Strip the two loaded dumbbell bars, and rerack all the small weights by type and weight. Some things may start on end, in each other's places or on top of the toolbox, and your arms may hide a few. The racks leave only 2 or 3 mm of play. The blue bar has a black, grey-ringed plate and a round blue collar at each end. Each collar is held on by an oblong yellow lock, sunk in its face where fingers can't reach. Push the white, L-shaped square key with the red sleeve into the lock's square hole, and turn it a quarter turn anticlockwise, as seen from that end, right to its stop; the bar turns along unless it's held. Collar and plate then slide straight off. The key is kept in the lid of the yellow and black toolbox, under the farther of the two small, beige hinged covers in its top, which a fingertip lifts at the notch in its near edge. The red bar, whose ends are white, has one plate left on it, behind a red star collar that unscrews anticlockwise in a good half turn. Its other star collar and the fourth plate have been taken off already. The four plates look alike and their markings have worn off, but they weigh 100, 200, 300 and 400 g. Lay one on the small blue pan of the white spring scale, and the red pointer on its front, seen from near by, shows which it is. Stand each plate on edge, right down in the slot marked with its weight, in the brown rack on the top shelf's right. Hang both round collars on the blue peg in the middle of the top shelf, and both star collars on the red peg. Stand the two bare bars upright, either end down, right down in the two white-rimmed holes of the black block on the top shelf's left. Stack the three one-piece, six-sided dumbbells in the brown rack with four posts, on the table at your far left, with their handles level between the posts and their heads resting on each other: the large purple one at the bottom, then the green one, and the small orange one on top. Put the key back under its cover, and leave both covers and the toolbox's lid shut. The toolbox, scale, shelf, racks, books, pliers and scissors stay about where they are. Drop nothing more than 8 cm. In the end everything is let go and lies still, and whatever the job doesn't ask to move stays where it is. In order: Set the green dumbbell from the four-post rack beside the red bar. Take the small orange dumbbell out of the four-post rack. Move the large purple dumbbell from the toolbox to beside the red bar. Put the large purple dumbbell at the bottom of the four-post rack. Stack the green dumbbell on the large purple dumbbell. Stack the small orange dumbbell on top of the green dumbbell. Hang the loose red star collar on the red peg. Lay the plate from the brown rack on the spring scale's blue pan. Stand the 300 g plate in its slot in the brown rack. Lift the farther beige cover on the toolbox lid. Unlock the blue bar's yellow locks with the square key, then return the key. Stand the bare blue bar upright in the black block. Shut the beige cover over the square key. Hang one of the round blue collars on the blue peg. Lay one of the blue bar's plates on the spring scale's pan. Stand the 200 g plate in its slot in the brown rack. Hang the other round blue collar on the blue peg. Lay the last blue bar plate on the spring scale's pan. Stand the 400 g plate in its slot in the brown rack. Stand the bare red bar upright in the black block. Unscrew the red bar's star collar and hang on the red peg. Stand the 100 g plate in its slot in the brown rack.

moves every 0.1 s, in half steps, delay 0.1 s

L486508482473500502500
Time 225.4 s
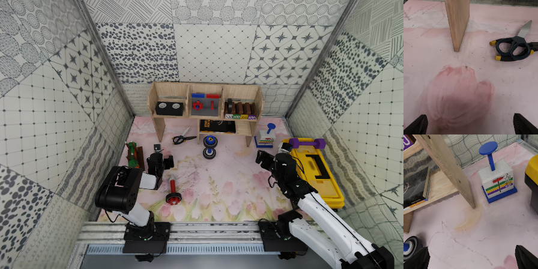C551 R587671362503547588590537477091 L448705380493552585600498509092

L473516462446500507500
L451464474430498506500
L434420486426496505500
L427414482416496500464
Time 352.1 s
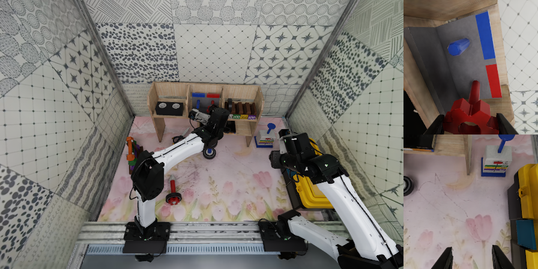C551 R586651347500579562600499501042 L517638407495523597526406524055

L506498517
L505492515
L507482516
L507474516505504496490
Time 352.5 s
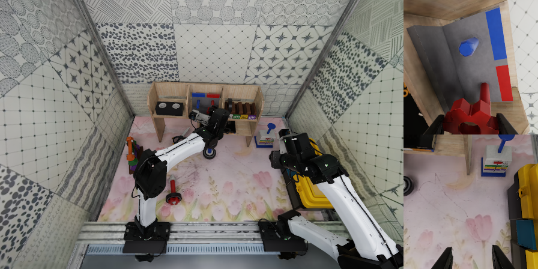C551 R586651347500579562600499501042 L517642409493525597527407526055

L507474516505504496490
L506476517505502496490
L503478516
L502478514
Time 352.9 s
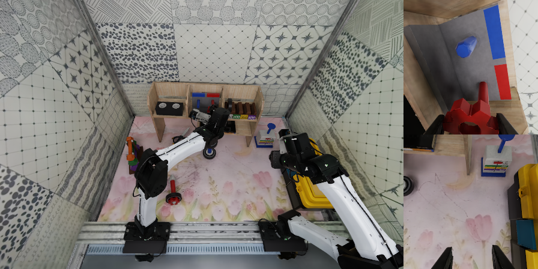C551 R586651347500579562600499501042 L518641410494524597527407525055

L501480510
L501480510
L501478510
L501478510
L501480508
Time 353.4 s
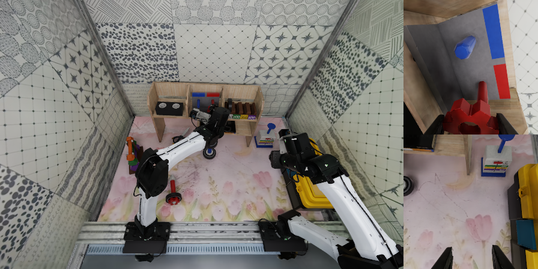C551 R586651347500579562600499501042 L518641411494524597526407525055

L499484504
L501488502
L502492499
L502494499
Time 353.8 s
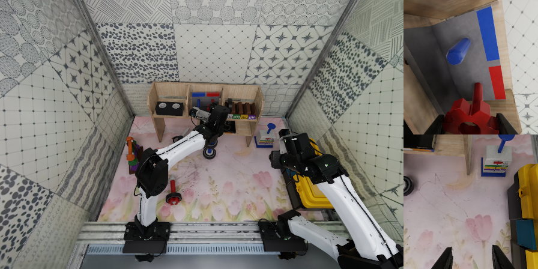C551 R586651347500579562600499501042 L518639412494523597526406524055

L501496497
L501496497
hold
hold
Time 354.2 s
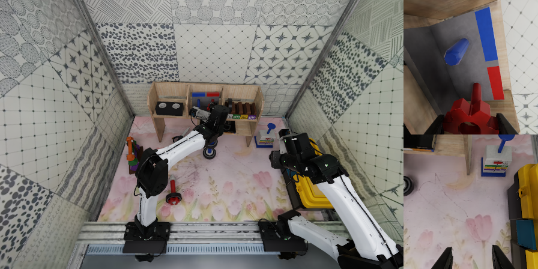C551 R586651347500579562600499501042 L518639412494522597526406523055

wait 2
L499494485
L500488473
L499484465502502499490
L495484458
L493482460
L493478466
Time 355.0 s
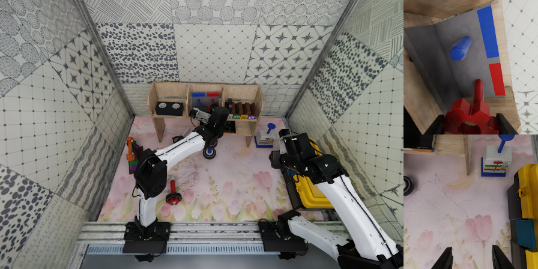C551 R586651347500579562600499501042 L518639410495523597526406523055

L499486484501492497490
L506496492498488501490
L509500495498488501490
L511508503494484502490
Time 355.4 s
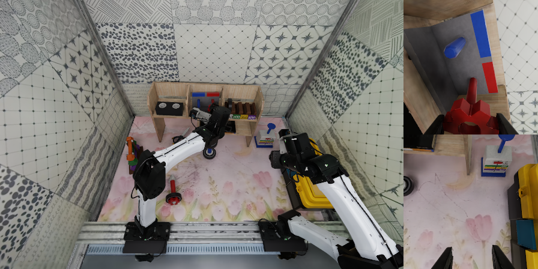C551 R586651347500579562600499501042 L519636408494521598525406522055

L509524503489480506490
L507526502489482506490
L497528499489488506490
L489528499492490507490
